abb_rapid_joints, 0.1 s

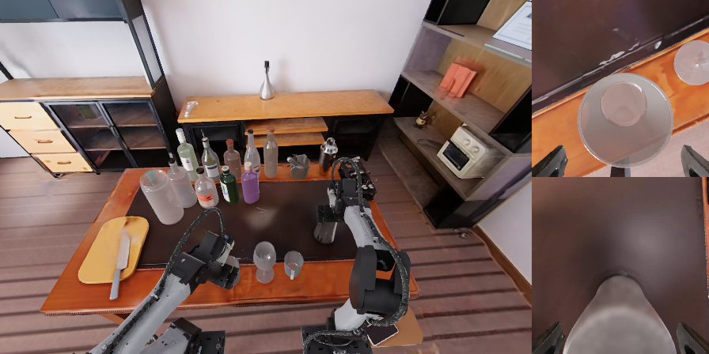R joints -10 92 69 -39 -4 -8, 388 -284 137, 48 -1 -87, -1 -100 1, 93. L joints -27 57 43 -54 -1 -2, 194 132 120, 34 -16 -93, -43 -90 0, 92. Camera -102 -6 872, 70 -3 -72, -4 -100 0
T_ROB_R: MoveAbsJ [-9.8,91.6,68.9,-38.7,-4.3,-8.3], vmax, fine, tool0;
T_ROB_R: g_MoveTo 92.8;
T_ROB_L: MoveAbsJ [-27.1,56.5,42.7,-54.2,-0.7,-1.7], vmax, fine, tool0;
T_ROB_L: g_MoveTo 92.1;

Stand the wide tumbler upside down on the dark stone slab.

T_ROB_R: MoveAbsJ [-9.8,92.0,70.8,-39.9,-4.2,-8.3], vmax, fine, tool0;
T_ROB_R: g_MoveTo 93.2;
T_ROB_L: MoveAbsJ [-27.1,61.3,38.5,-43.8,-0.6,-2.1], vmax, fine, tool0;
T_ROB_L: g_MoveTo 93.2;
